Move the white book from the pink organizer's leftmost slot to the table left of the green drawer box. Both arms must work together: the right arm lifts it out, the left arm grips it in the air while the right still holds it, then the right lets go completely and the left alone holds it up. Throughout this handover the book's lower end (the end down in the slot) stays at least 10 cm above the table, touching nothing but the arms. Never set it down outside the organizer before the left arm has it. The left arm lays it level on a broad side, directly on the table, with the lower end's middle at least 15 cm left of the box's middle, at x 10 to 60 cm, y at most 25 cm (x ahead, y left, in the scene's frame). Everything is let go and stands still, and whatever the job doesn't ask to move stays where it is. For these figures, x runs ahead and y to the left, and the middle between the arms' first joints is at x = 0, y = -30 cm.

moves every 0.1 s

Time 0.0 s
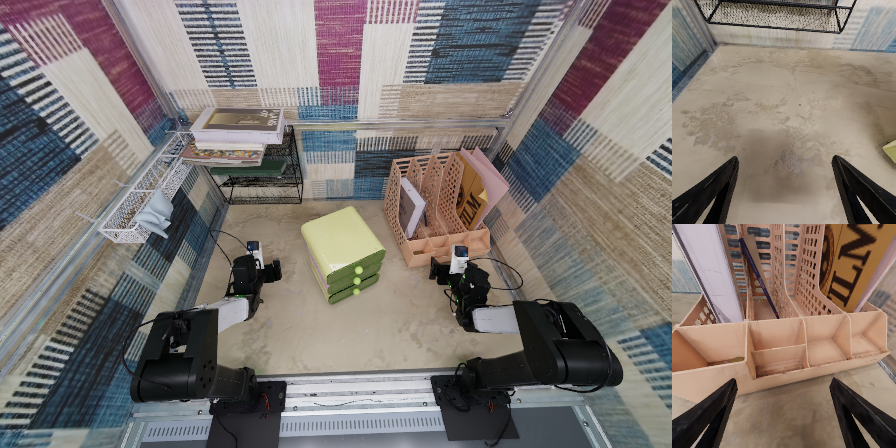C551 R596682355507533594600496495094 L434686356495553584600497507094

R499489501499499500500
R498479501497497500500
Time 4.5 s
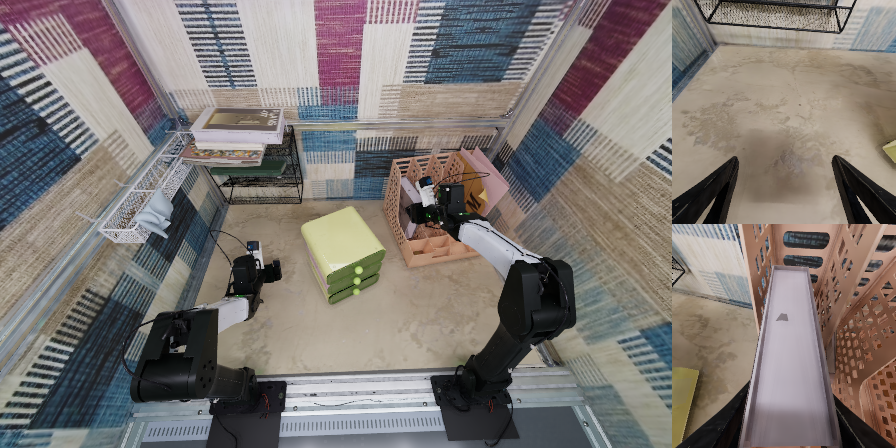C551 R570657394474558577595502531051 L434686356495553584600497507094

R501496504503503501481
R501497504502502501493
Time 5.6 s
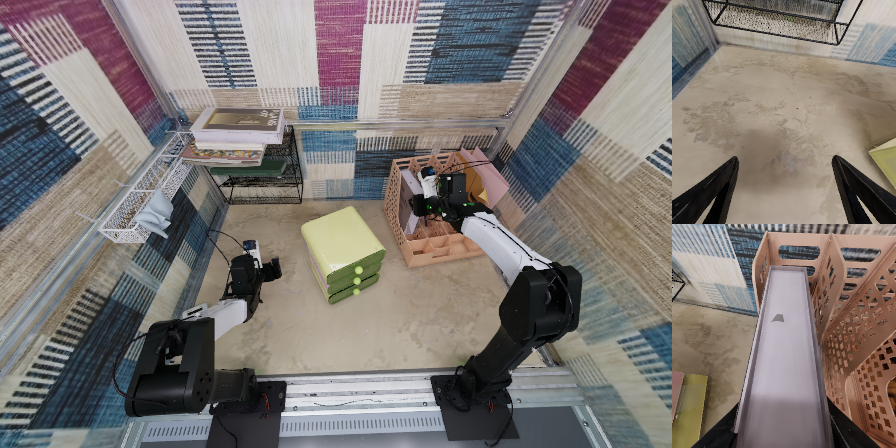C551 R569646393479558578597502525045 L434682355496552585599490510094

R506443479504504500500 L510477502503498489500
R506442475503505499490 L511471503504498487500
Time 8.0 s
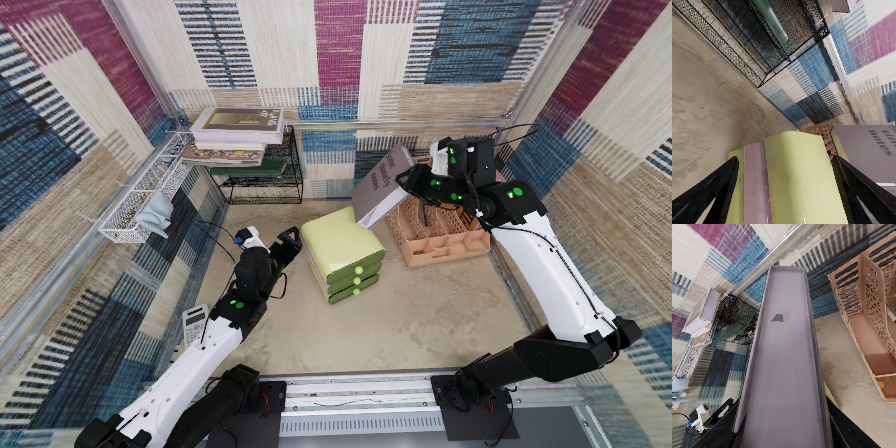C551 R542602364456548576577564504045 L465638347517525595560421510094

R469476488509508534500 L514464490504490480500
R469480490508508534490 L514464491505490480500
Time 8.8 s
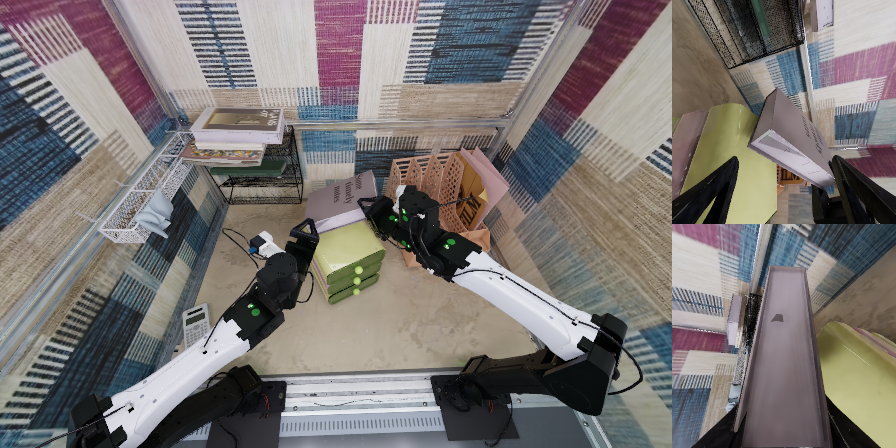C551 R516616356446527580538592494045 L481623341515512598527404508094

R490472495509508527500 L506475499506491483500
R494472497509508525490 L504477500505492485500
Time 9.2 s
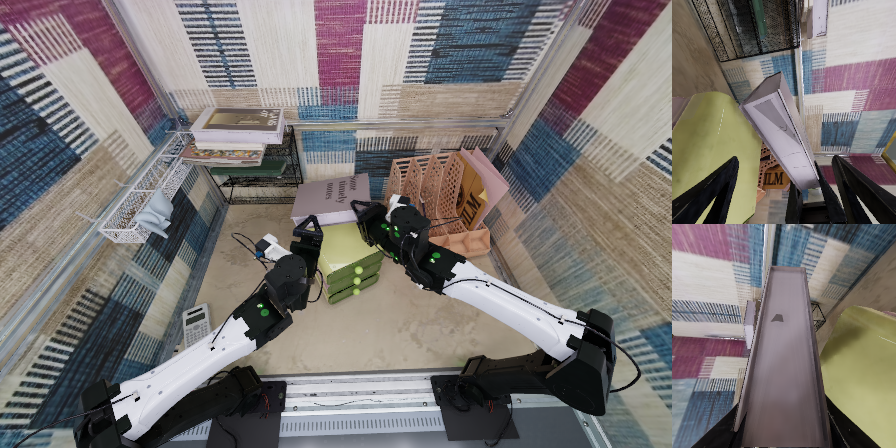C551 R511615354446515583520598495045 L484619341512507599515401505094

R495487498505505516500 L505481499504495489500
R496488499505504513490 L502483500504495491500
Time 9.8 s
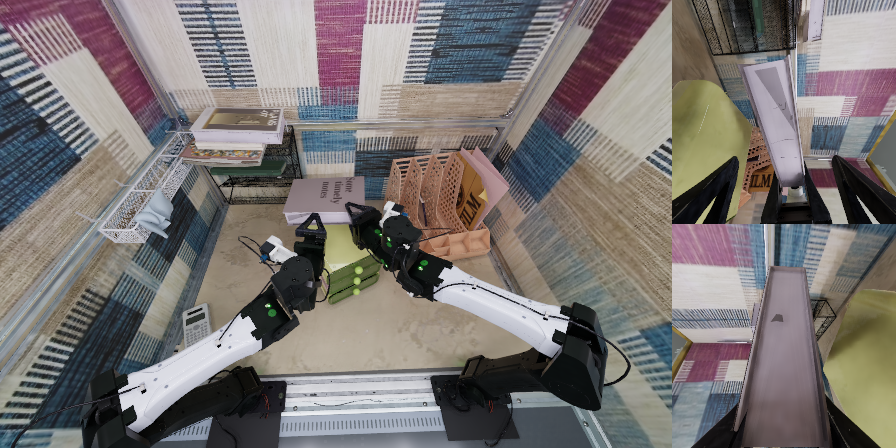C551 R507615354448508585508600496045 L487617340509503600506400503094

R498494498503502508490 L502488500502497494500
R501492499503502507504 L501488500502498495500
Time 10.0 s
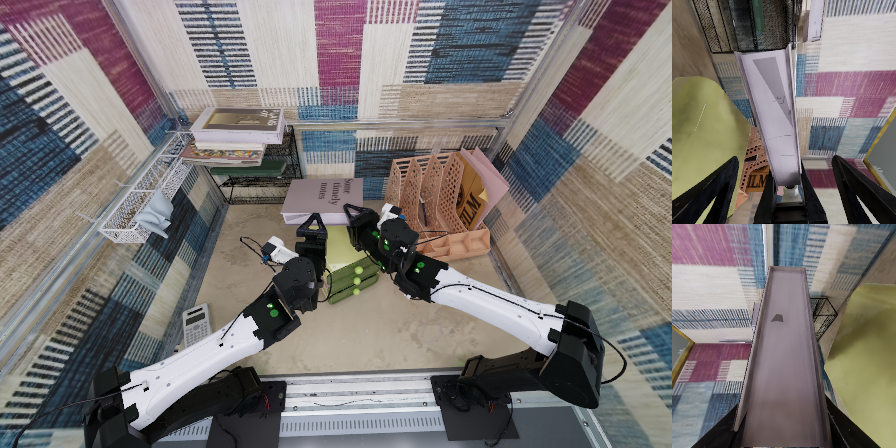C551 R506616353448507585506600496045 L488616340509503600504400502094

R503490500503502506500 L499489501502498496500
R505489500504502505490 L499490501502498497500
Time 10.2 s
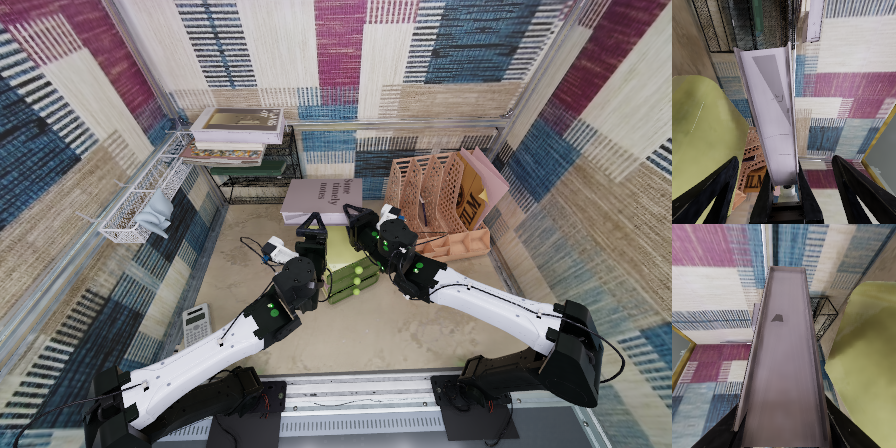C551 R506616353448506585505600496045 L488616340508502600503400502094

R505489499504502504490 L499491501501498498500
R504490499504502503504 L499492501
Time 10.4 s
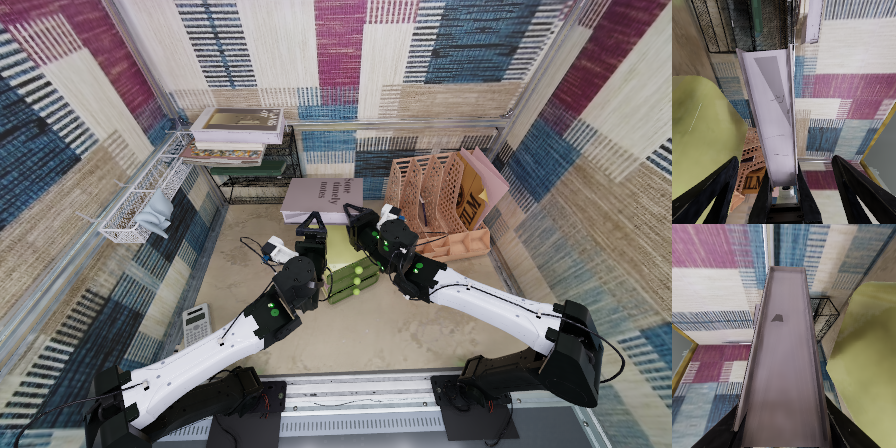C551 R506616353448505586504600496045 L487615340507501600502400501094

R504491499503501503500 L499493500
R504491499503501503500 L500498500
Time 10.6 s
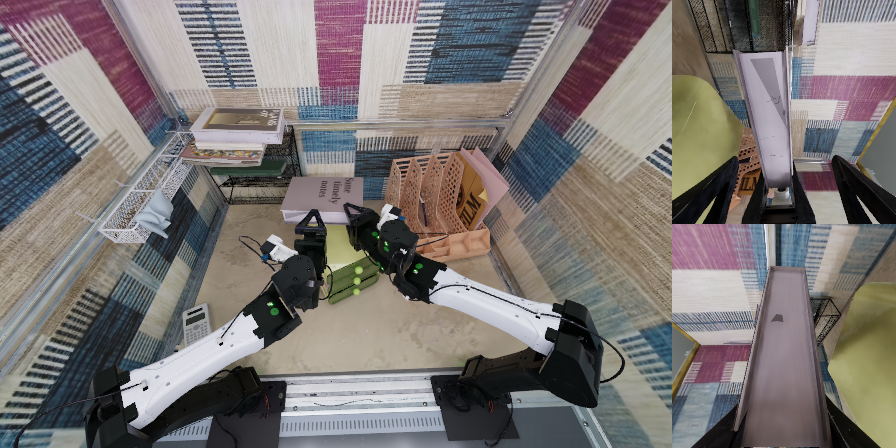C551 R506616353449504586503600497045 L487613340507501600501400500094

R503493499502501502490
R503493499
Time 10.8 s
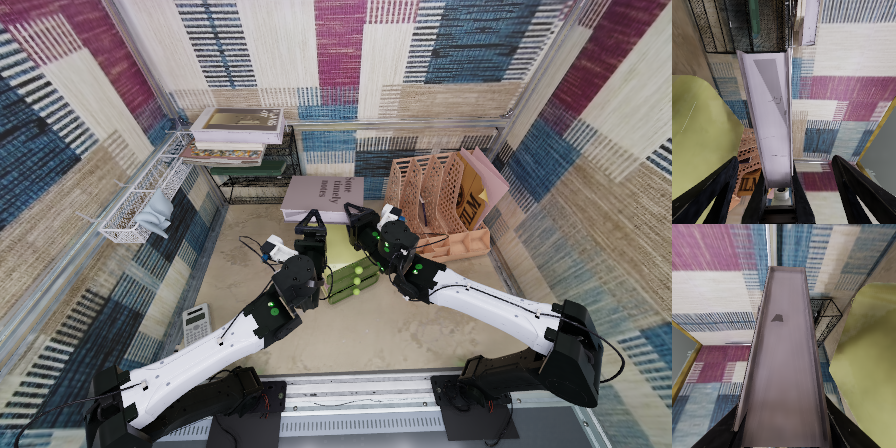C551 R506615354449503586502600498045 L487613340506501600501400501094

R503494499501500501504
R502495499
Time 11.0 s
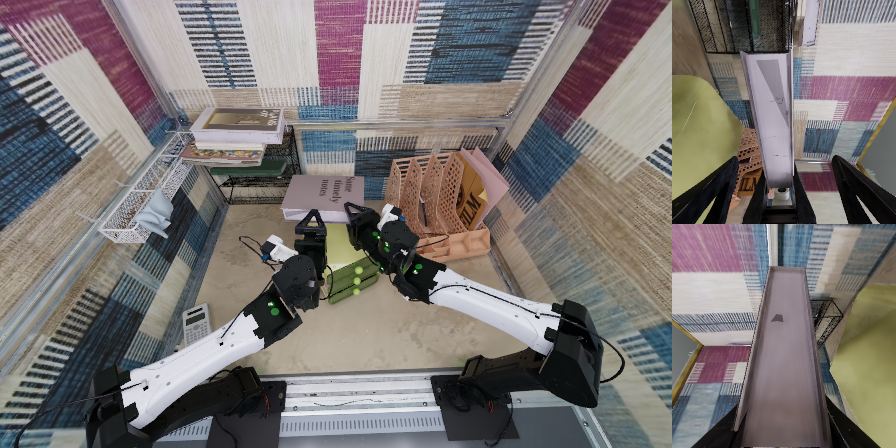C551 R506615354450503586502600498045 L487613340506501600501400501094

R502495498501500500490
R502496498
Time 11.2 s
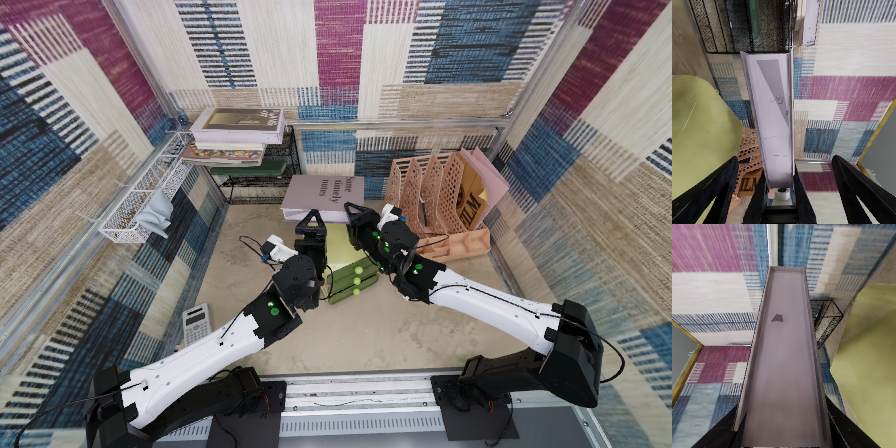C551 R506615354450502586502600498045 L487613340506501600501400501094

R502496499501500500504
R501496499
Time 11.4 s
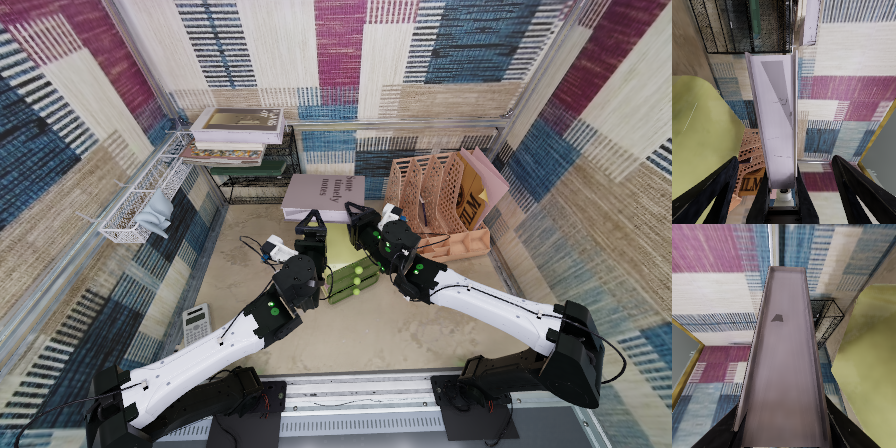C551 R507614353450502586501600499045 L487614340506501600501400501094

R501498499500500500490
R500500500
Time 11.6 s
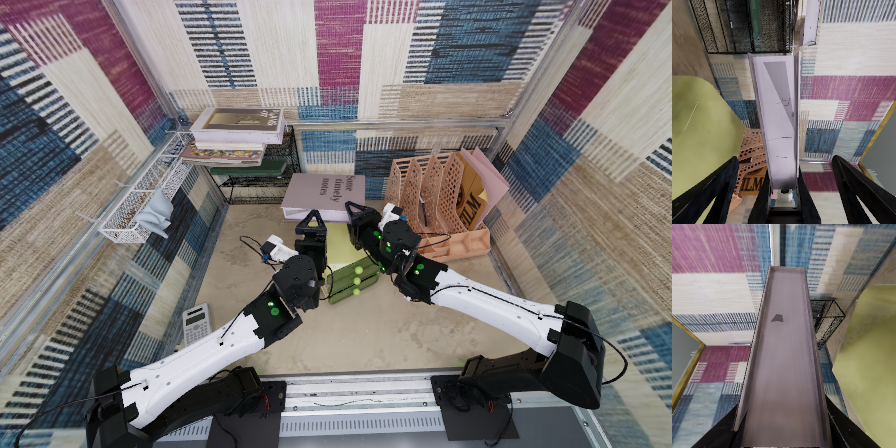C551 R507614353450502586501600499045 L487614340506501600501400501094

R500501500500500500504
hold
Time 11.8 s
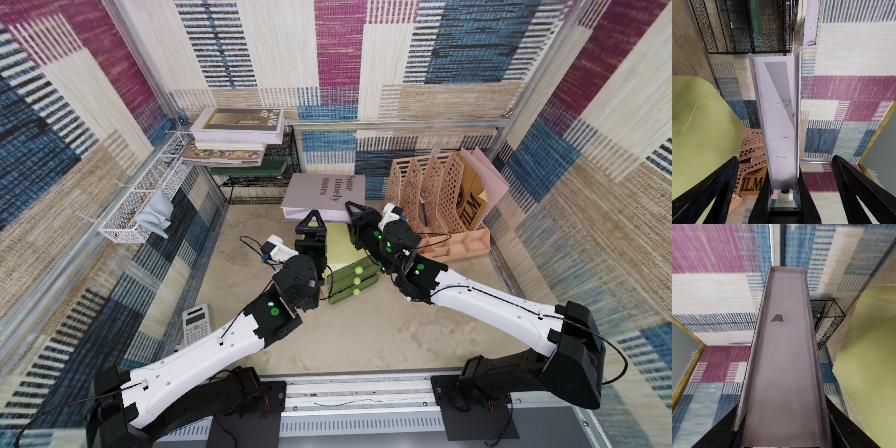C551 R507614353450502586501600499045 L487614340506501600501400501094

R500501500500500499490
L502501509500501499490
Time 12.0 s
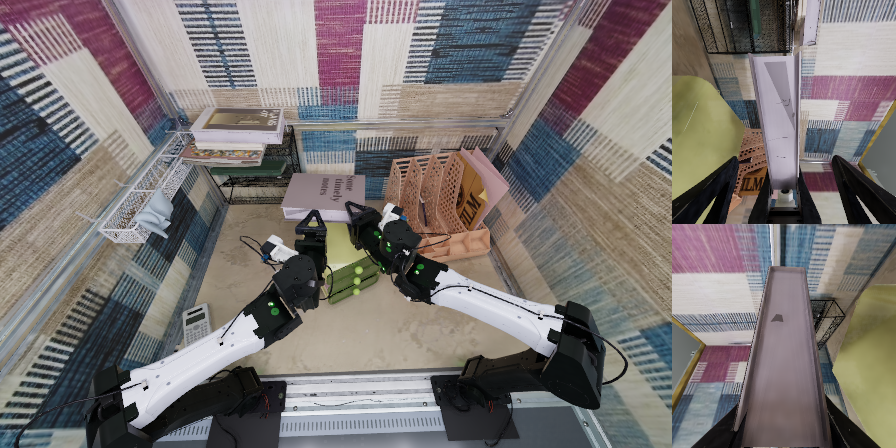C551 R507614353450502586501600499045 L487614340506501600501400501092

R500501500500500500504 L503502518500502498490
L506503528500503497494
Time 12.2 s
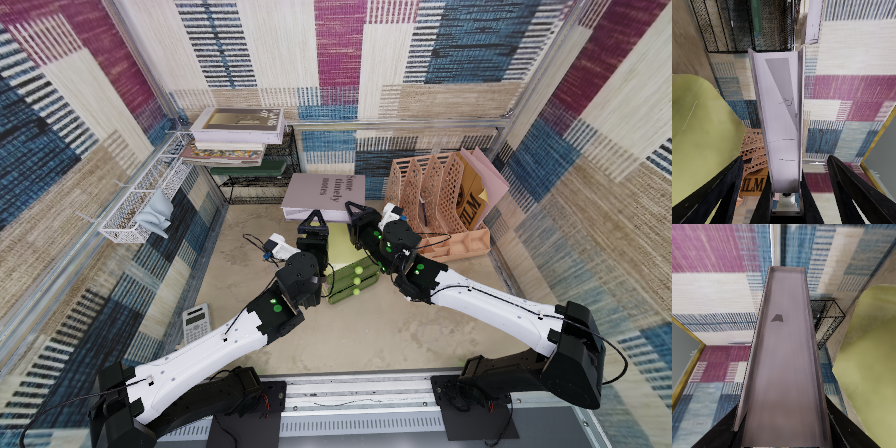C551 R507614353450502586501600499045 L488615343506503600502400502084

R500501500500500500490 L505501534501504497500
L506497531502504496500
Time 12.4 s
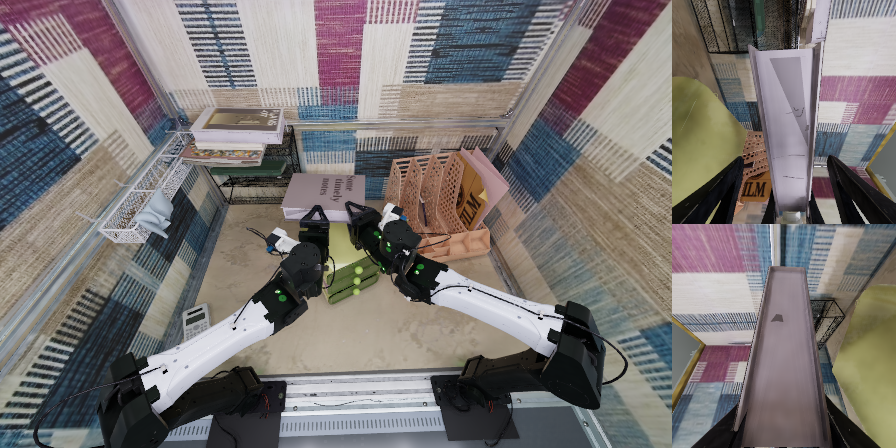C551 R507614353450502586501600499045 L488617349506504600502400504084

R500501500500499500504 L507494526503504496500
L506492517503504496494
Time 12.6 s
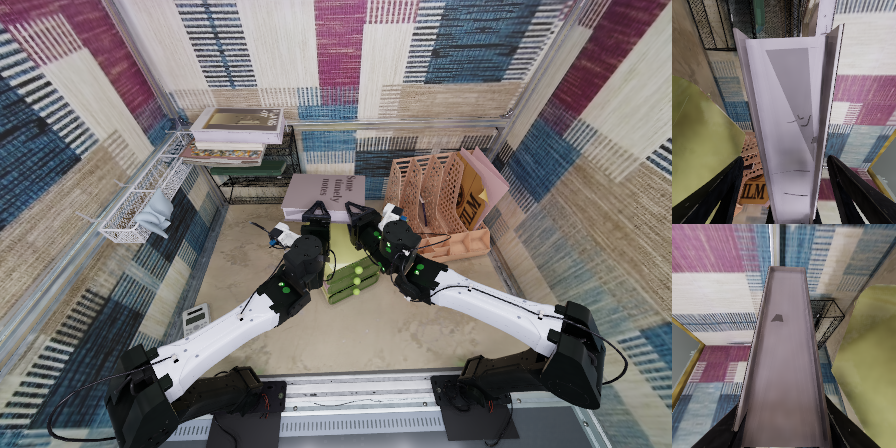C551 R507614353450502586502600499045 L490617353508504600502400504083

R500499500500500500490 L504491512503503496494
L501492507503502497460
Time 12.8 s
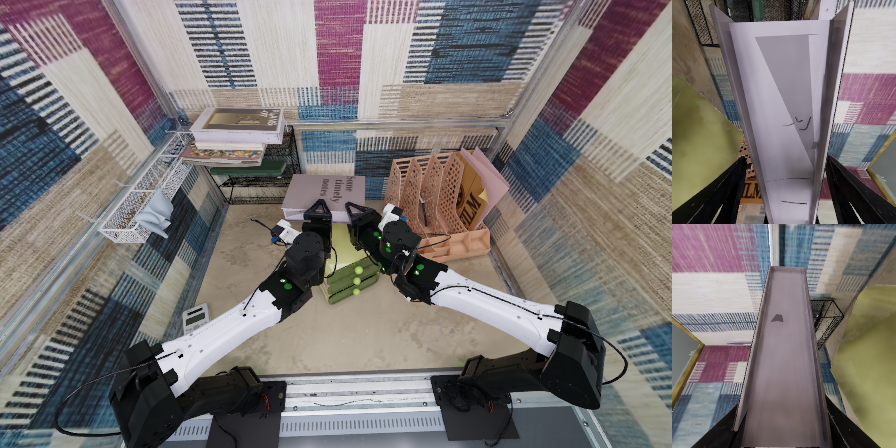C551 R507614353450502586502600499045 L490617354509504600501400504070

R500498500500500500504 L499492505503501497460
L498494503503501497477
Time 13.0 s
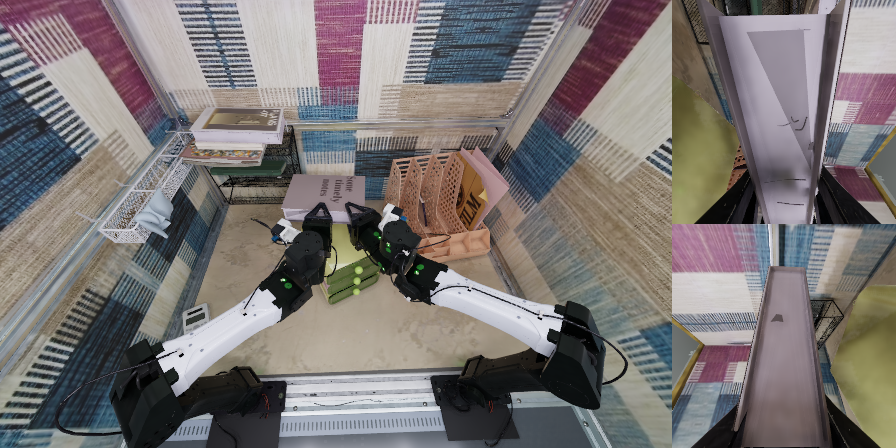C551 R507614353450502586502600499045 L491616354509503600500400503047

R500498500 L498495503502501498491
R500498500500500500490 L498495503502501498491
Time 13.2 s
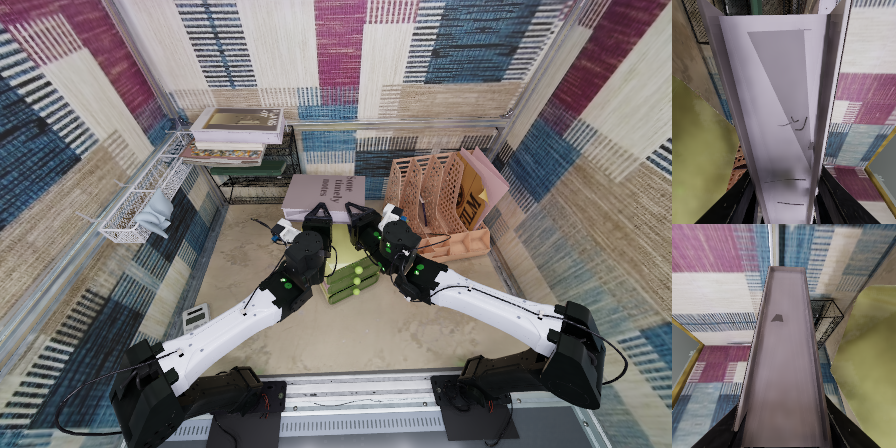C551 R507614353450502586502600499045 L491616354509503600500400503047

L498495503502501498491
R500498500500500501504 L498495503
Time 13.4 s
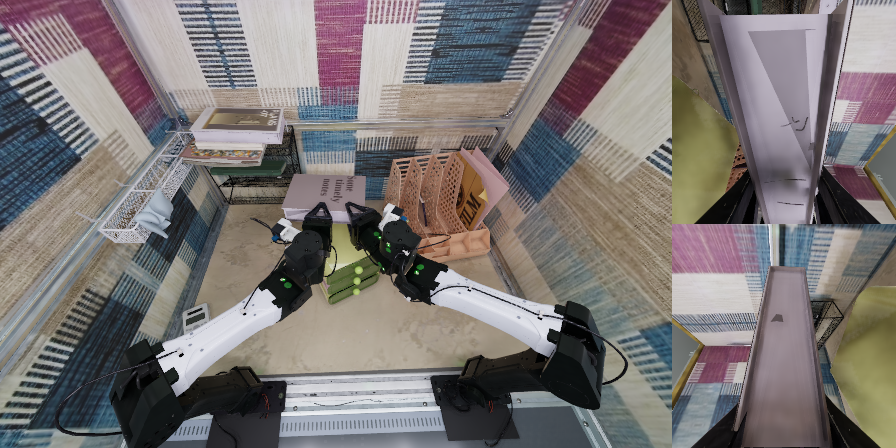C551 R507614353450502587502600499045 L491616355510503599500400503047

L498495502
L497496502
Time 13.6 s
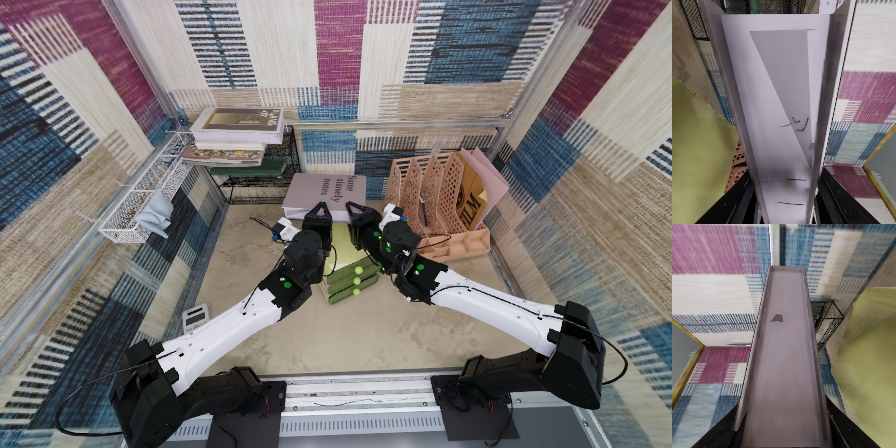C551 R507614353450502587502600499045 L491616355511503599499400503047

R499499500500499500490 L497496501
R499499500500499500540 L497497501
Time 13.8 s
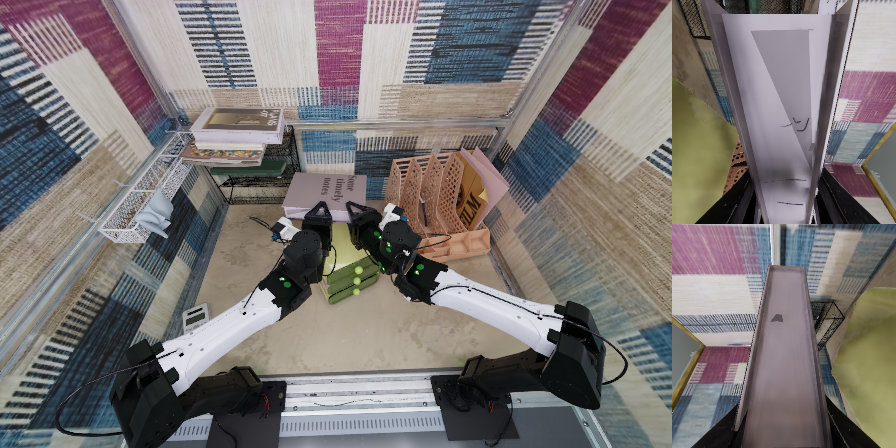C551 R507614353450501587501600499052 L491616355512503599499400503046

R498500499500499500540 L498497500
R499501500499499500526 L498497500
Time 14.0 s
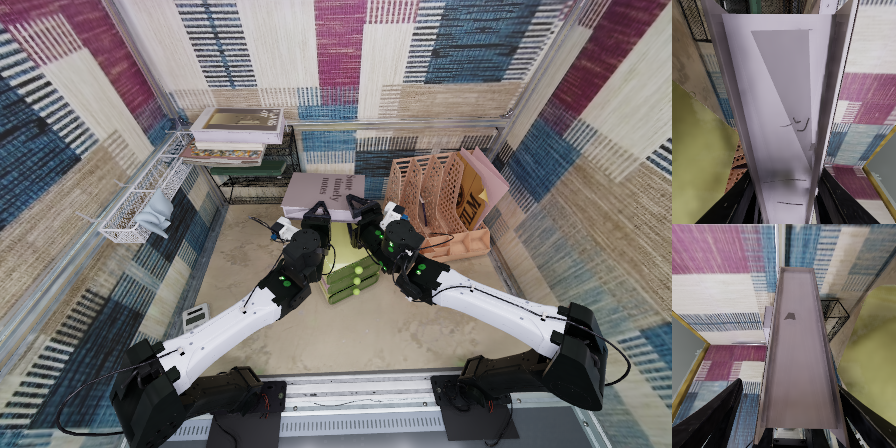C551 R507611353449499586499600501084 L490616356511503599499400503046

R498508502 L501496498
R498513503497500497500 L501496498
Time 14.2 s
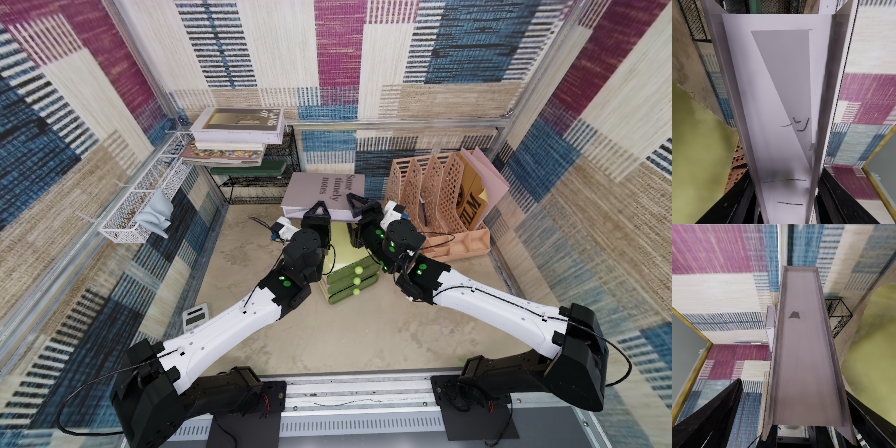C551 R507610353449498586498600501084 L490616356511502599499400503046

R498513502497501497500 L501497498
R501513498497501497510 L494498497
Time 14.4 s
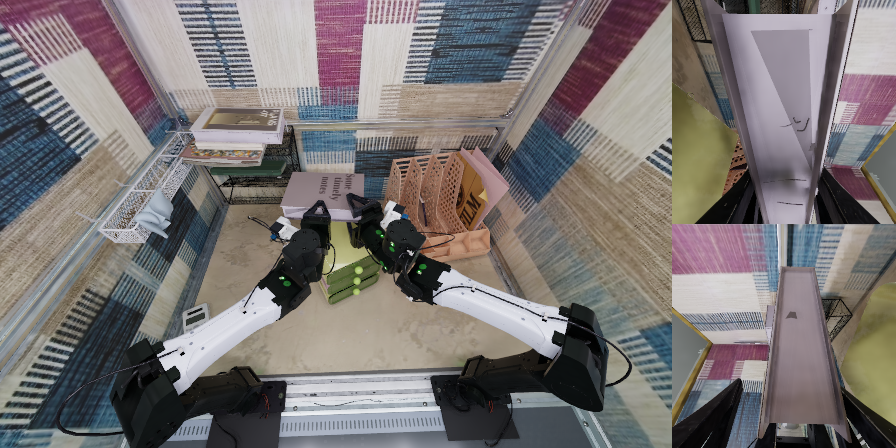C551 R507611353449498586498600501084 L490616356510502599499400502046

R504512493497501497510 L487498497
R507511489498501497506 L475500496499500500490
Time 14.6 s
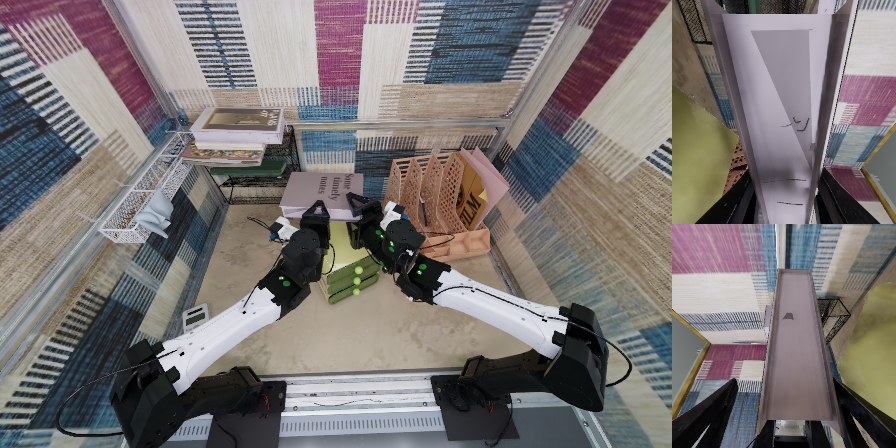C551 R507611352449499586499600500093 L488616356509502600498400502046

R509510484 L462501495
R511509483 L457503494498500500490
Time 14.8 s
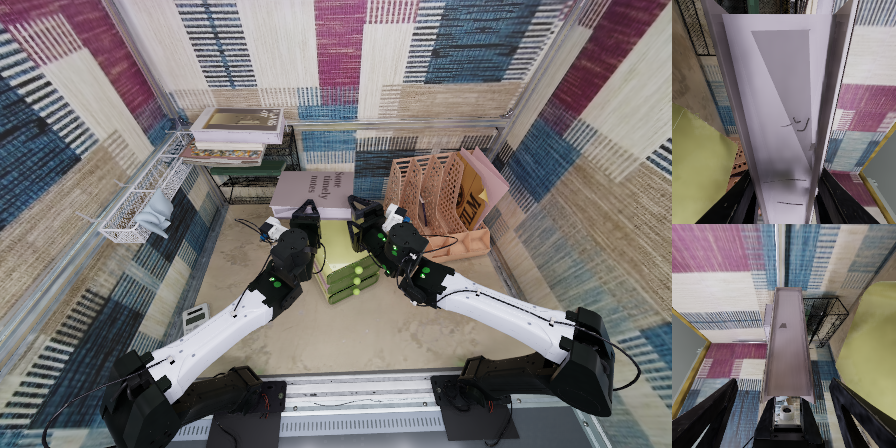C551 R508611350448499586499600500093 L481614356506501600498400501046

R511509484 L459507494496501501490
R512510485498501498500 L464512495495503501490
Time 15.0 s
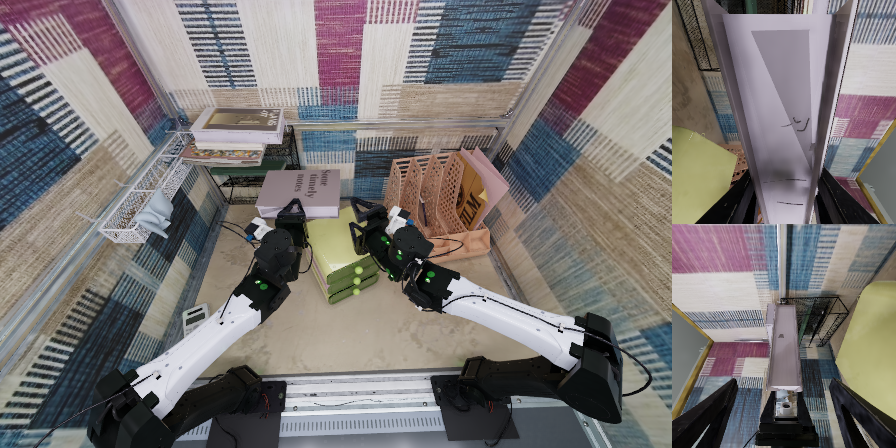C551 R510610347448499585499600501093 L473613356503500600497400500046

R511512485498501497500 L467517495494504501490
R511512485498502497500 L468520495493504501490
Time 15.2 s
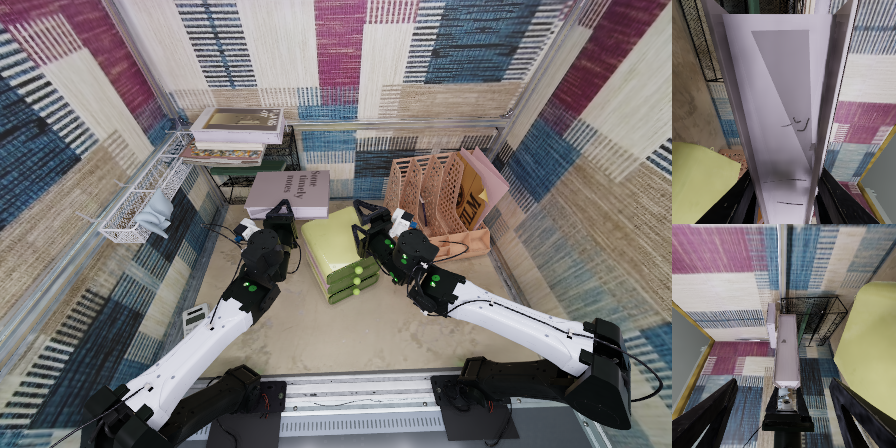C551 R511610345448498585498600501093 L465615355502502600498400502046

R510512484498502497500 L468520495493505501490
R511513485498502497500 L469520495493505500490
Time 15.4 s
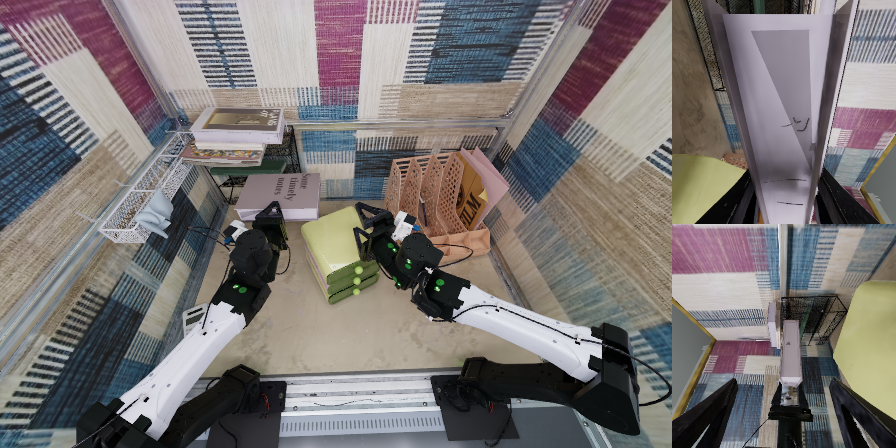C551 R513610342448498585498600501093 L458616355500504600499400504046

R512513485498502497500 L469521495493505500490
R509513491498502497500 L471522495493505500490
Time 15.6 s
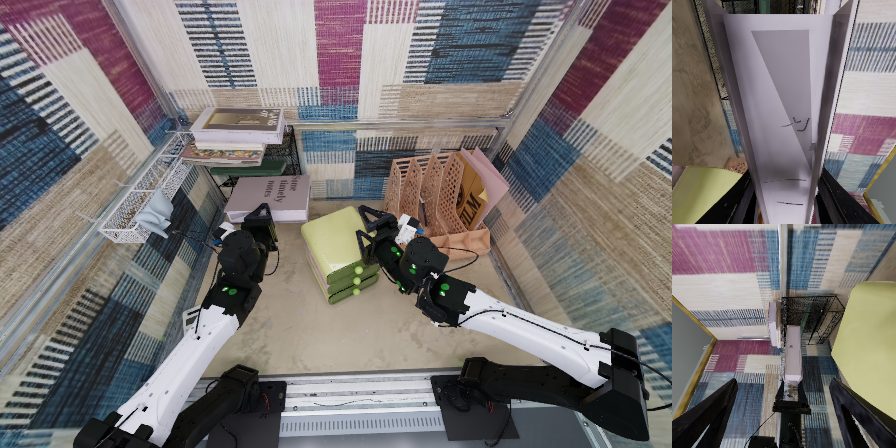C551 R514610340448498585498600501093 L451618355499506600499400506046

R505513495498502497500 L472522495494505499490
R502514499498502496500 L472523496494505499490
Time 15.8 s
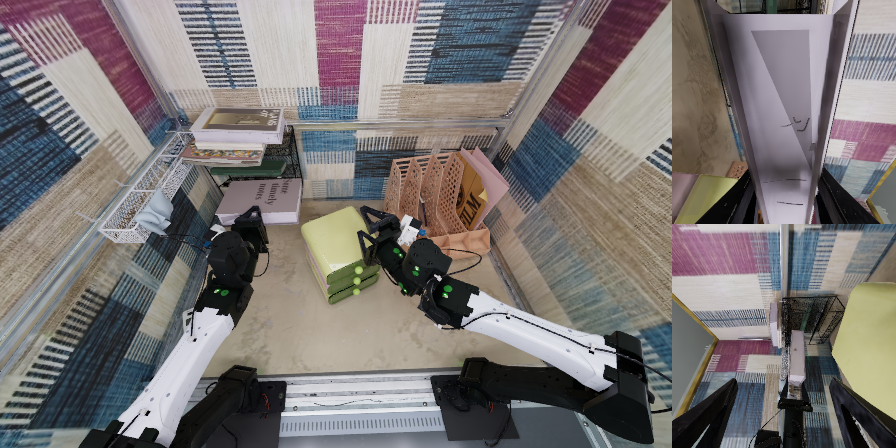C551 R515609339448498586498600501093 L444621355498508600499400508046

R502515499498501496500 L473523496494505499490
R501515499498501496500 L474524497494504499490
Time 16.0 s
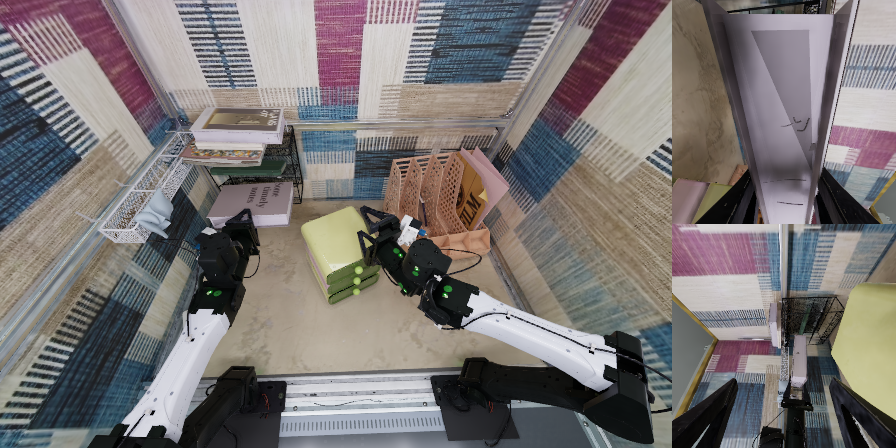C551 R515610339449498586498600501093 L438624355496511599498401510046

R501515499498501496500 L476526497494504499490
R501512499498501497500 L482533499493504500490
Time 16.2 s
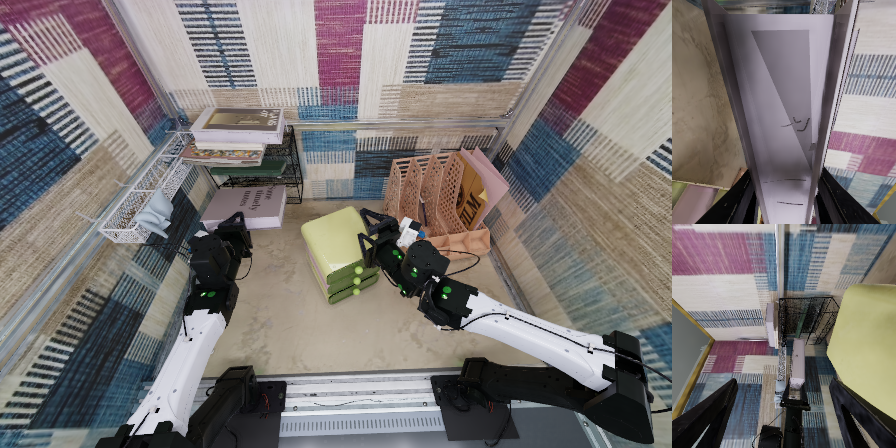C551 R515612339449500586500600500093 L432627355495513599497401513046

R501506499 L487539502493503500490
R501502500 L495544504493503501490
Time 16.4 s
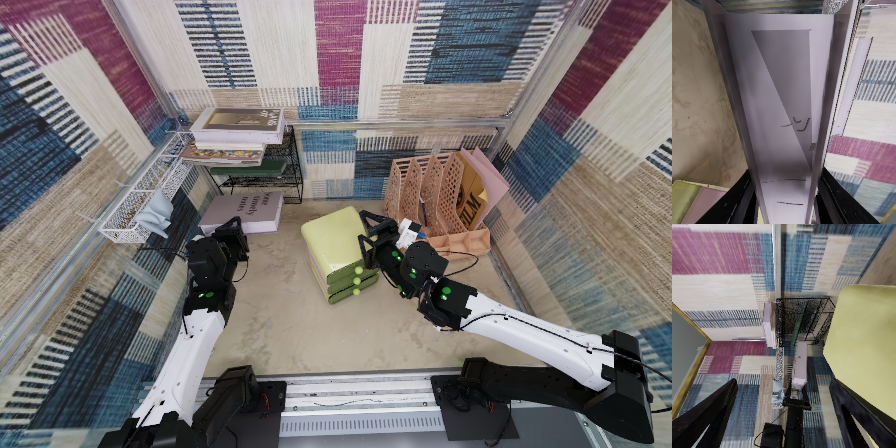C551 R515613339449501586501600499093 L429634355495518598497402518046

L497545505495502501490
L498541505497502501490
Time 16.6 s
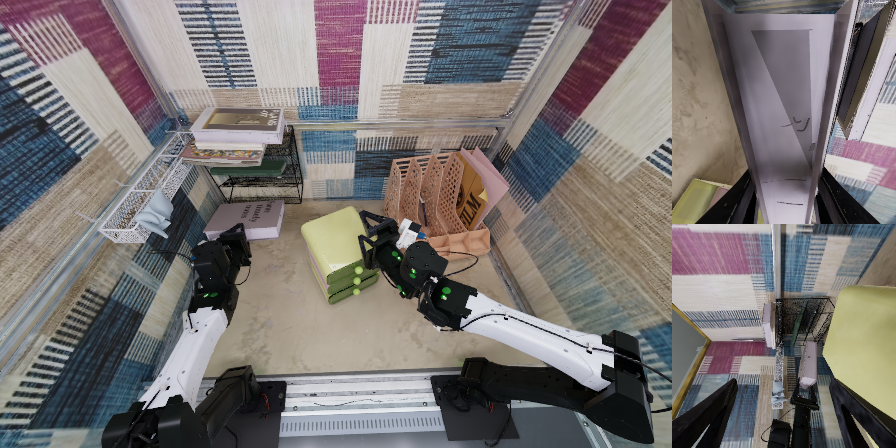C551 R515613339449502586501600499093 L429642356495523597497403523046

L496537505500501501490
L496535505501501501490
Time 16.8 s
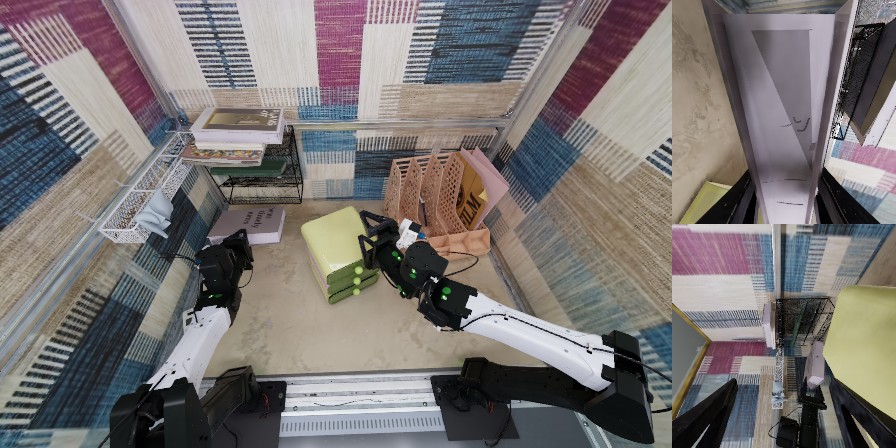C551 R515613339449502586501600499093 L428650357495526596497403526046

L496534505502500502490
L497533505503501502490
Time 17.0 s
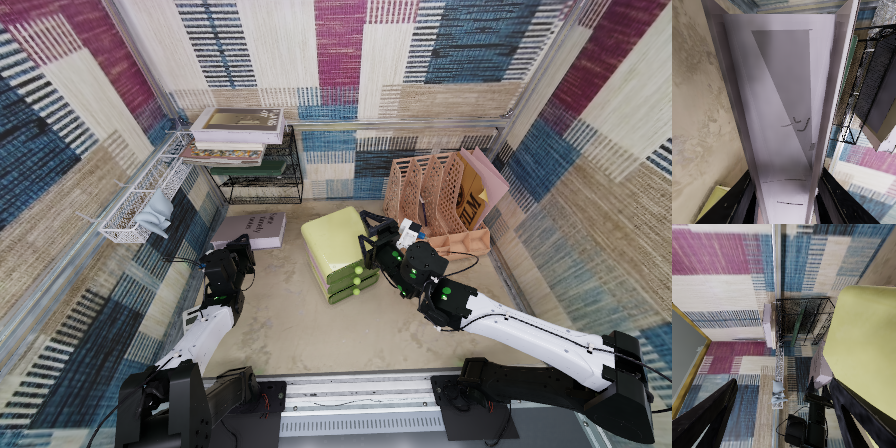C551 R515613339449501586501600499093 L427657357494528596497404528046

L497532505503500502490
L496531504504500501490
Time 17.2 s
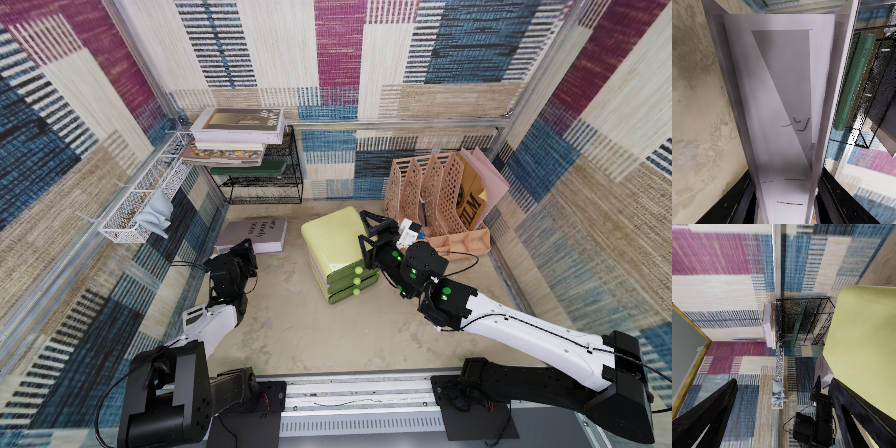C551 R515613339449501586501600499093 L427665358494529595497404529046

L496530504505500501490
L496529503505500502490
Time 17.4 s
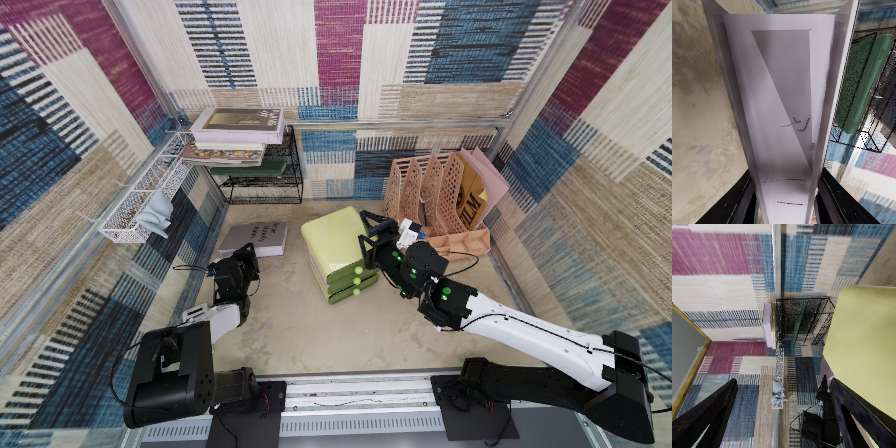C551 R515613339449501586501600499093 L427672358494530595496405530046

L497527503505501502490
L498513502506501502490
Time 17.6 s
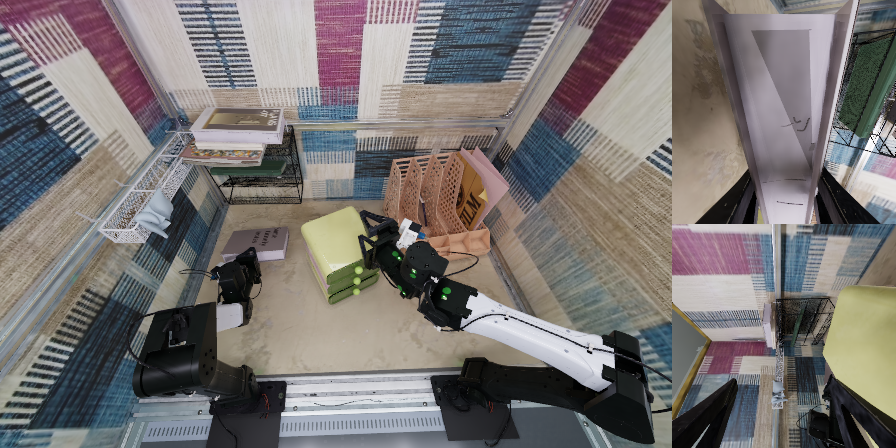C551 R515613339449501586501600499093 L426678359493531595496405531046

L499509502507501502490
L499506501507501501490
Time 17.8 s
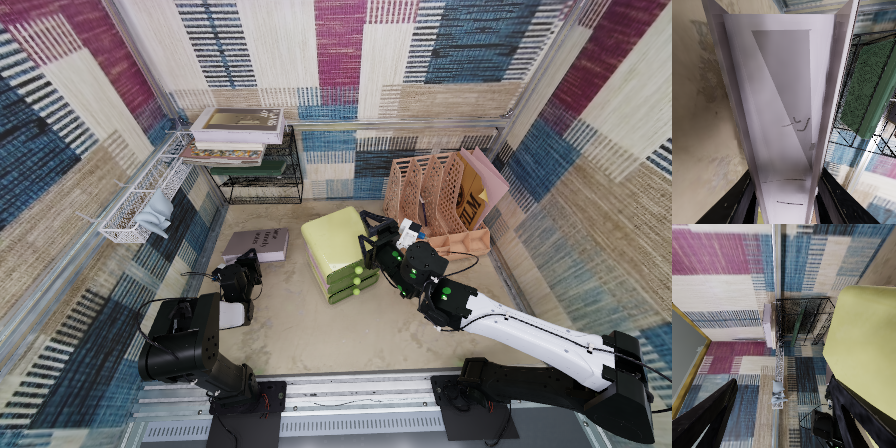C551 R515613339449501586501600499093 L426680359493529595497404529046

L500511500505501501490
L500513498503501501490
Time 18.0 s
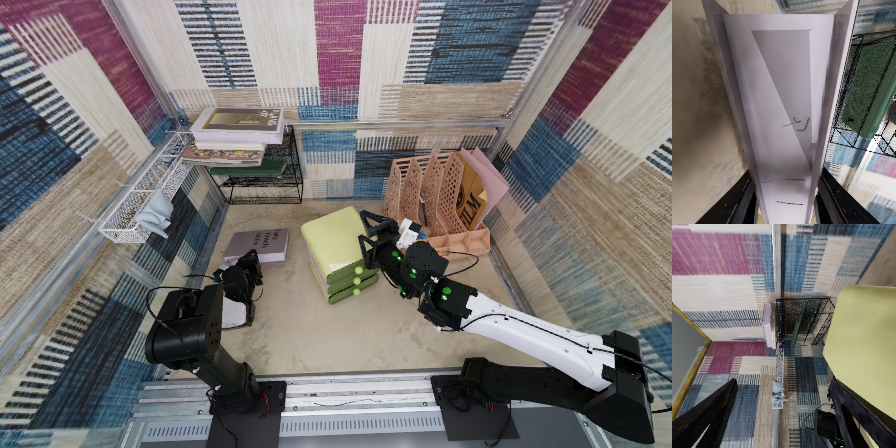C551 R515613339449501586501600499093 L426683360493528596497404528046

L500507498
L500504498503501501490
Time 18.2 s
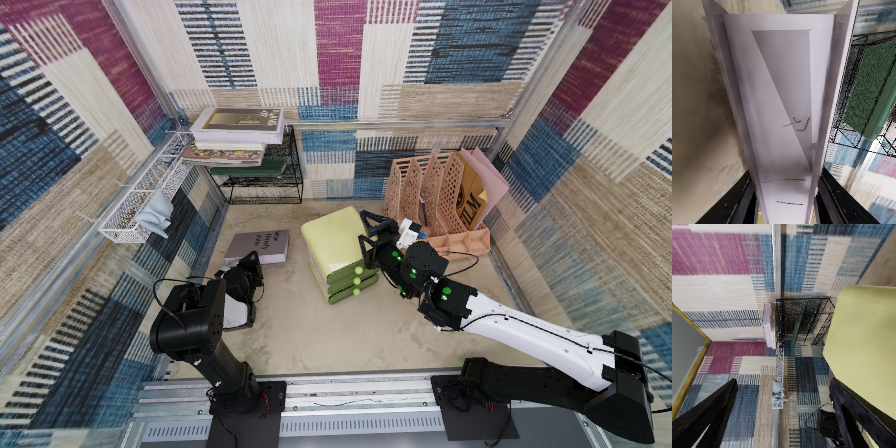C551 R515613339449501586501600499093 L426685360493528596497404527046

L500504497
L500508496
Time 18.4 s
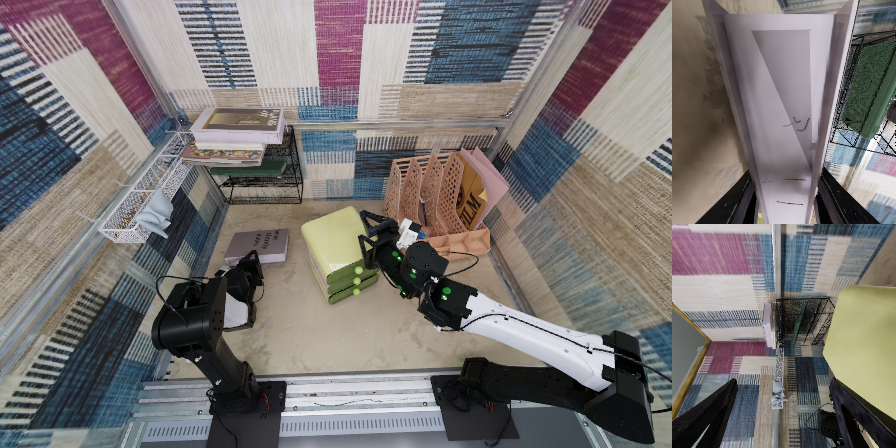C551 R515613339449501586501600499093 L426685360493526596497403526046

L501510496
L501510496
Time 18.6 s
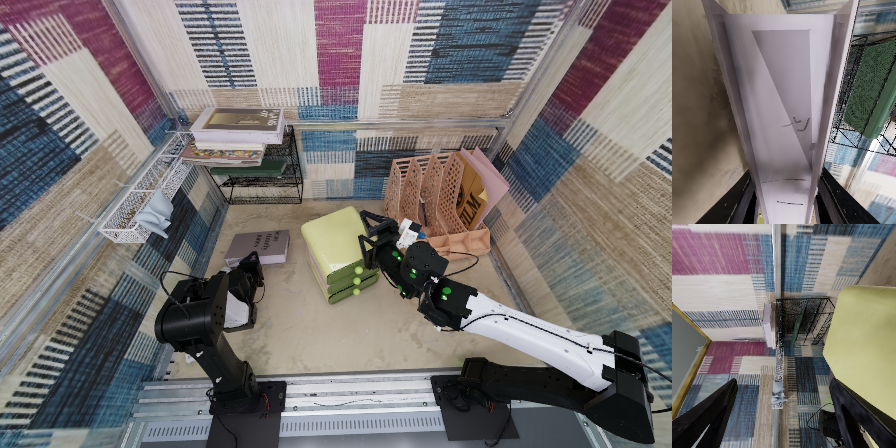C551 R515613339449501586501600499093 L425686360493526596497403526046

L500509496
L501507496
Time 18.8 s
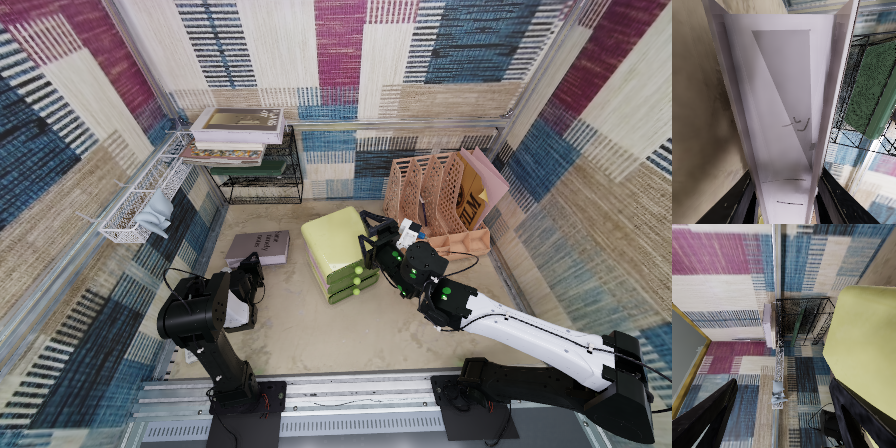C551 R515613339449501586501600499093 L425687360493526596497403526046

L501506495
L501503495
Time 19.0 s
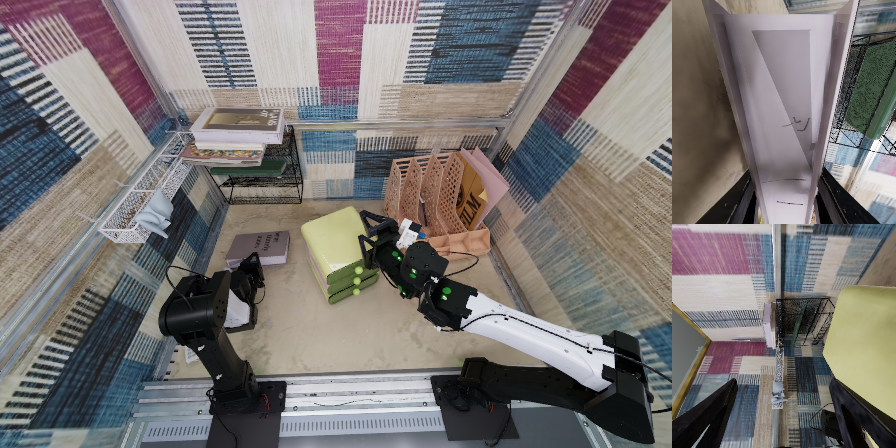C551 R515613339449501586501600499093 L425688360493525596498403525046

L501503495
L501504495
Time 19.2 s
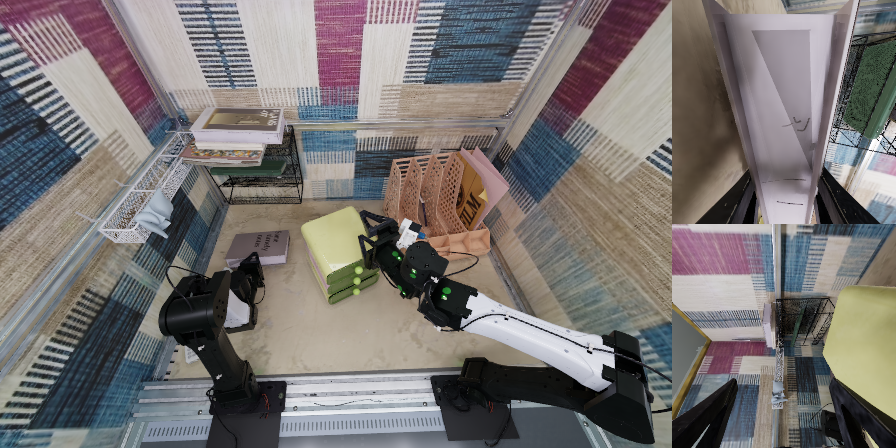C551 R515613339449501586501600499093 L425687360492525597498403525046

L501505495
L500505496
